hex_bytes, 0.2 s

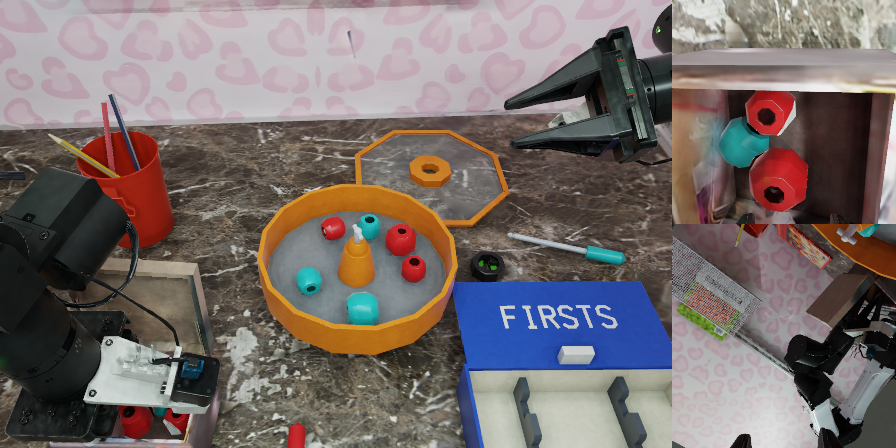R 166 286 421, -96 27 0, 17 60 -78, 32. L -194 475 252, 11 98 14, -6 15 -99, 34. Camera 543, 0 70 71, 100 0 0

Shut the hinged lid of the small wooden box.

800800800800800800AA78177FC6567EF7F1807A69
